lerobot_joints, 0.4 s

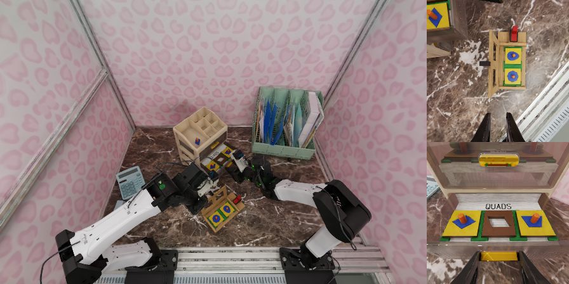R joints 35 94 43 28 -11 -5, 359 -22 139, 63 67 -39, 72 -69 0, 49. L joints -50 66 67 -66 0 0, 165 106 212, 26 -32 -91, -77 -64 1, 20. Camera -117 55 887, 64 1 -77, 0 -100 -1
{"right_j1.pos": 34.6, "right_j2.pos": 94.4, "right_j3.pos": 42.7, "right_j4.pos": 27.9, "right_j5.pos": -11.1, "right_j6.pos": -5.2, "right_grip.pos": 51, "left_j1.pos": -49.8, "left_j2.pos": 66.2, "left_j3.pos": 67.2, "left_j4.pos": -66.2, "left_j5.pos": 0.2, "left_j6.pos": -0.2, "left_grip.pos": 20}

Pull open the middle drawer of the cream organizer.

{"right_j1.pos": 33.8, "right_j2.pos": 89.6, "right_j3.pos": 38.7, "right_j4.pos": 25.7, "right_j5.pos": -12.1, "right_j6.pos": -6.3, "right_grip.pos": 40, "left_j1.pos": -49.8, "left_j2.pos": 66.2, "left_j3.pos": 67.2, "left_j4.pos": -66.2, "left_j5.pos": 0.2, "left_j6.pos": -0.2, "left_grip.pos": 21}
